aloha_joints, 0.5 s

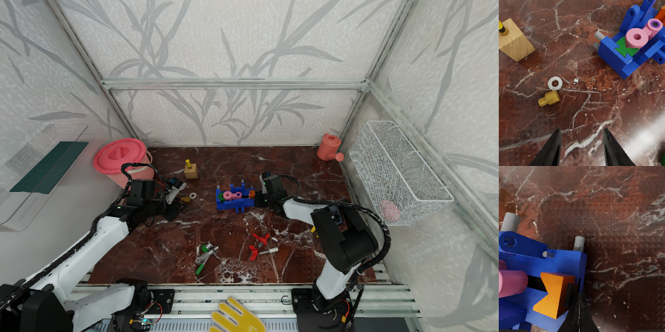R joints 25 103 50 5 -8 22, 386 -97 40, 55 41 -73, 22 -91 -35, 0. L joints -8 69 44 -26 17 21, 308 211 126, 55 -38 -75, -57 -82 0, 36. Camera -53 -57 797, 64 0 -77, 0 -100 0
[-0.148, 1.205, 0.761, -0.458, 0.296, 0.365, 0.39, 0.437, 1.792, 0.873, 0.088, -0.141, 0.376, 0.00]

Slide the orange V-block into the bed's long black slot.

[-0.148, 1.205, 0.761, -0.458, 0.296, 0.365, 0.39, 0.497, 1.812, 0.927, 0.087, -0.085, 0.426, 0.00]
